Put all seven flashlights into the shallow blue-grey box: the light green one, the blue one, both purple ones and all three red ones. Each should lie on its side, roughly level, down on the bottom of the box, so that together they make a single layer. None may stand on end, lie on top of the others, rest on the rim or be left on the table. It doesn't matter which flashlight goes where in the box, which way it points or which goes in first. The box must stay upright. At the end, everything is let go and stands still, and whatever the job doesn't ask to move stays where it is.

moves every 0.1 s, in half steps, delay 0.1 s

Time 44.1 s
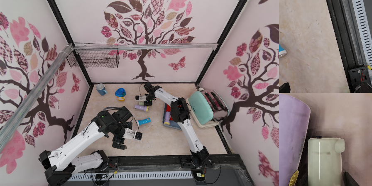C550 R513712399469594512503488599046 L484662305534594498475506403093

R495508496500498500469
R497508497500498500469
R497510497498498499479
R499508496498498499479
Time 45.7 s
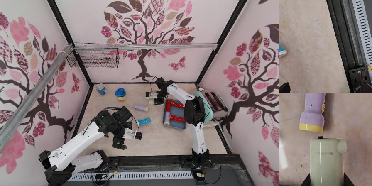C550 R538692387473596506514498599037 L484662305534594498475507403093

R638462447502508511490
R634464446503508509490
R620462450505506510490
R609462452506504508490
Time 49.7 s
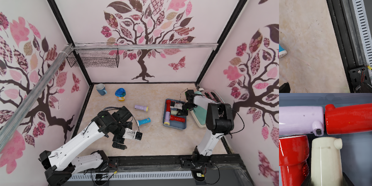C550 R580707371468594509529501596037 L484662305534594498475507403093

R499536502
R501528498
R501528496496498494490
R502526494496498494490
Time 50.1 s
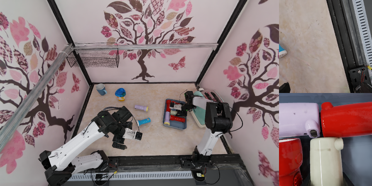C550 R580710372467594510529500596037 L484662305534594498475507403093

R502526494496498494514
R503524497496498494506
R503522497495498496500
R501504498
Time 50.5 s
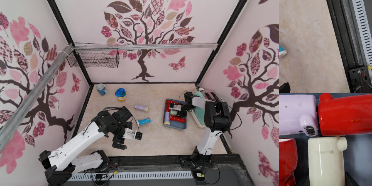C550 R581713372468594509529501596044 L484662305534594498475507403093

R499476502
R499456502
R499416502
R499380504
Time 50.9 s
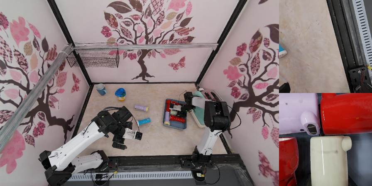C550 R581713371468595507529503596043 L484662305534594498475507403093

R478360497507490492500
R456358485506482487500
R411394464504474482500
R381430451501470479500
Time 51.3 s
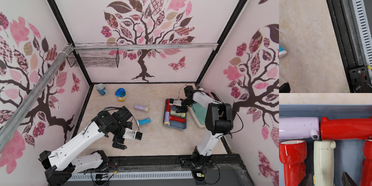C550 R576697373471595509523498597043 L484662305534594498475507403093

R363466443500470475516
R358478452503470473516
R358472465506472475509
R358470471506474475500
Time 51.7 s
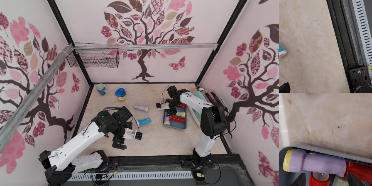C550 R552693364481598502499498600058 L484662305534594498475507403093

R366476472502478475500
R374480466500478475500
R397496467498482476500
R413508469498484476500
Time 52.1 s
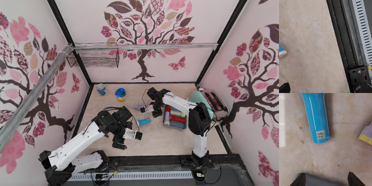C550 R526692360490599502480496598058 L484662305534594498475507403093

R439520473496486480500
R453526478498488482500
R470518483498492487500
R476510490501494490500
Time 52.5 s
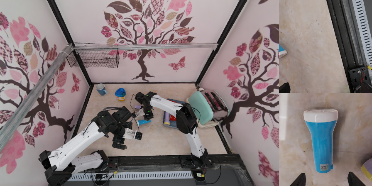C550 R514698356499600499470501596058 L484662305534594498475507403093

R487496494502496494500
R495488496
R499484497
R500482500
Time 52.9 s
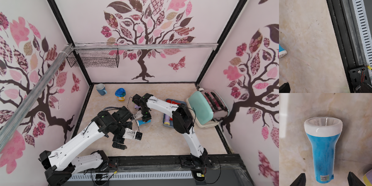C550 R512701355502600499468502595058 L484662305534594498475507403093

R501482498
R499482497
R499486497
R499488497
R501492498
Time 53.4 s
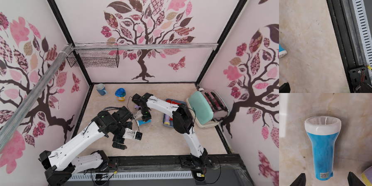C550 R512699355503600500468501595058 L484662305534594498475507403093

R500494500
hold
hold
hold
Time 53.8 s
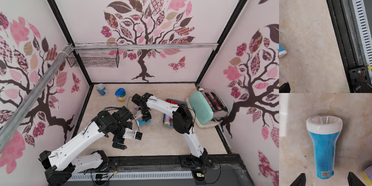C550 R512699355503600499468502595058 L484662305534594498475507403093

hold
R499522496
R499544491502502501500
R495566490
R489568494
R482556502504502506500
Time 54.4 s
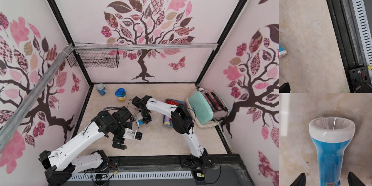C550 R512705353505600498469503595058 L484662305534594498475507403093

R485554506
R492546504
R496538501
R501530498
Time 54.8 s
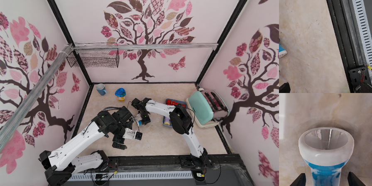C550 R510709354502600501469500595058 L484662305534594498475507403093

R501526496
R504526495
R504526493
R504522493497500497460
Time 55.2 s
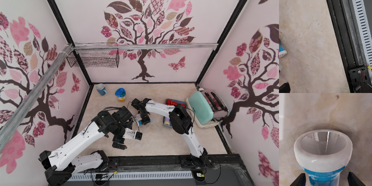C550 R510711354502600501469499595058 L484662305534594498475507403093

R501514496499500497460
R500504500500500500476
R501502498498500499481
R501482498500500500480
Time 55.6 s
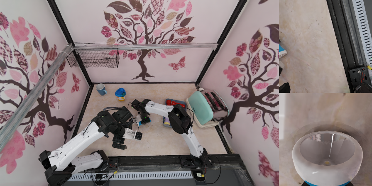C550 R510712353503600500469500595036 L484662305534594498475507403093

R500462500500500500480
R501424498
R498384499
R520364498501510503490
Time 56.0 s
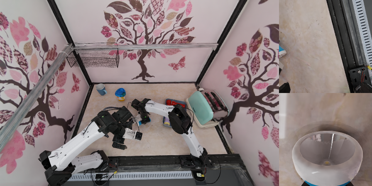C550 R510709353503600500469501595036 L484662305534594498475507403093

R547362493500520500490
R601382483498530499490
R636390485499538502490
R668414489503544503490
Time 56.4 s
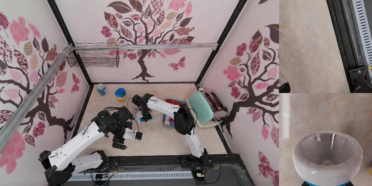C550 R516696352505600498477503597036 L484662305534594498475507403093

R676434492504546506490
R665456492506544506490
R652468494508542507490
R633472501510538508490
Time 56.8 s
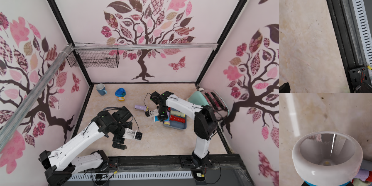C550 R545690349506600495501505600036 L484662305534594498475507403093

R620472500512532508490
R598472504513526506490
R584474501511520506490
R563474502511512506490
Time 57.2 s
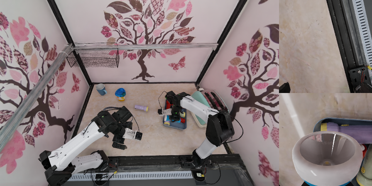C550 R565690347504600494522505597036 L484662305534594498475507403093

R552476501509508503490
R531476502509502503490
R516476503509500503490
R509476503509498503490
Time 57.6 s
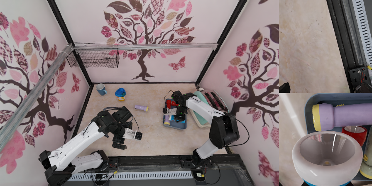C550 R571690347503600495528504596036 L484662305534594498475507403093

R508476503509498503490
R508476503509498503490
R508474503509498503490
R508478503508498503490
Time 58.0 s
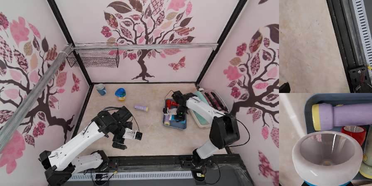C550 R572689347503600496527503596036 L484662305534594498475507403093

R506486500
R503496499
hold
hold
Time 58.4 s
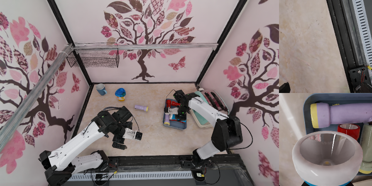C550 R573687348502600499527500596036 L484662305534594498475507403093

hold
hold
hold
hold
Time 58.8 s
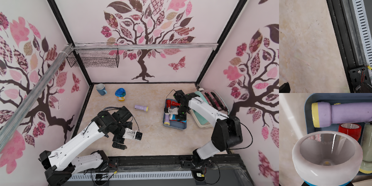C550 R573687347502600499526501596036 L484662305534594498475507403093

hold
R511510498
R523522495
R528536493
R524544491502496501490
R513546498504494501490
R507550504506496502490
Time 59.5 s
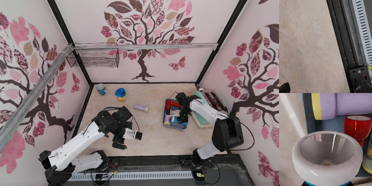C550 R577692345503600496527503596036 L484662305534594498475507403093

R501556509508496503490
R499566510506498502490
R499568510
R498568512
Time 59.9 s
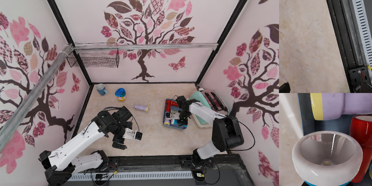C550 R578700344502600497526502597036 L484662305534594498475507403093

R498564512
R499558510
R499550508
R498544506
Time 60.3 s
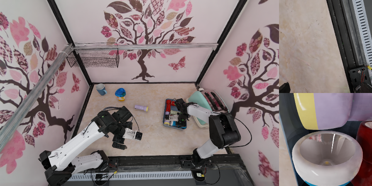C550 R578708345502600498526502597036 L484662305534594498475507403093

R499534504
R499524502
R500518500
R501516498
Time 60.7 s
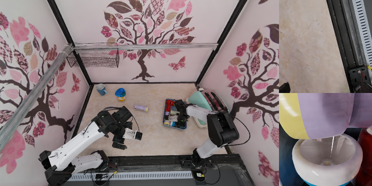C550 R577711346502600499526500597036 L484662305534594498475507403093

R501516496498500499514
R503516499498500499507
R503514497498500499505
R503510497
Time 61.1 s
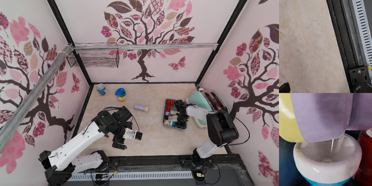C550 R577712346502600500526500597044 L484662305534594498475507403093

R501488496
R501466496
R501428496
R500390500
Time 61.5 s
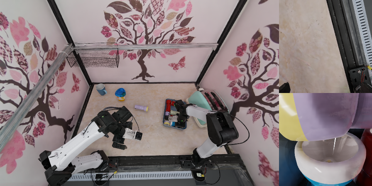C550 R578711346502600498526501597042 L484662305534594498475507403093

R481372513506500502500
R465378511503500503500
R427416522501502504500
R395448530499504504500
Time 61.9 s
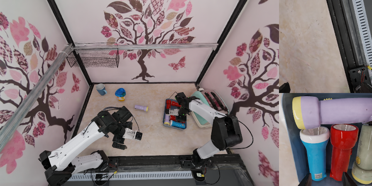C550 R574693352500600505525495597042 L484662305534594498475507403093

R366484546498506506516
R356506557500510506516
R353504566503512509509
R349494572509512511500
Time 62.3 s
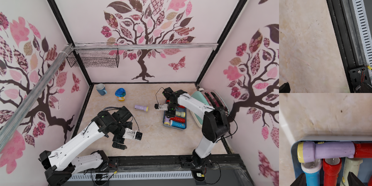C550 R554690360499600506522495597057 L484662305534594498475507403093

R347486577511512512500
R347486573509512511500
R360500565508512509500
R376516553504510506500
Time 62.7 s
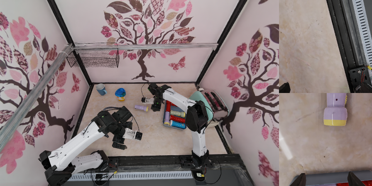C550 R529689375492599513525489596058 L484662305534594498475507403093

R405530538503510503500
R421536533501508503500
R444534521502508501500
R454528518502506501500
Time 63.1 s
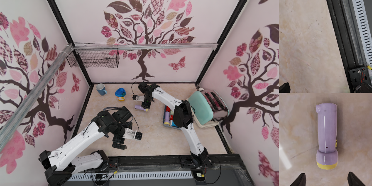C550 R513694382489598515527488596058 L484662305534594498475507403093

R470516507
R480506502
R489500496
R489498496
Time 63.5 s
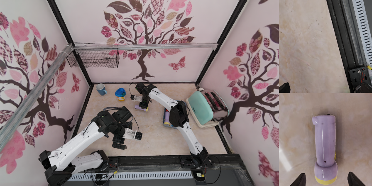C550 R509697384490598515528489595058 L484662305534594498475507403093

R489498496
R488498498
R490500499
R492500499
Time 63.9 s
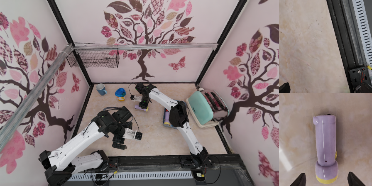C550 R509696384490598516529488595058 L484662305534594498475507403093

R498504499
R500504500
hold
hold
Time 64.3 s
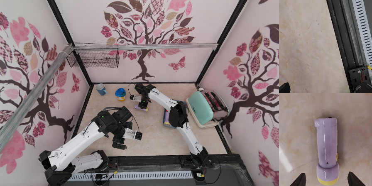C550 R508696384490598516529488595058 L484662305534594498475507403093

hold
R493532508
R486562516500496500500
R480580521
R480586521
R482564517
